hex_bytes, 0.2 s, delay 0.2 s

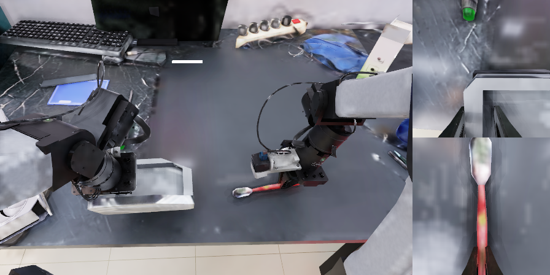R 182 551 326, -29 96 -6, -20 1 98, 9. L -167 482 287, -5 92 39, 100 2 10, 33. Camera 571, 1 77 64, 100 -2 0

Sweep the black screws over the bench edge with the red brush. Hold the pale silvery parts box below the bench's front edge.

800800800800800800FFF8287D589E7EC82A7F9FFF
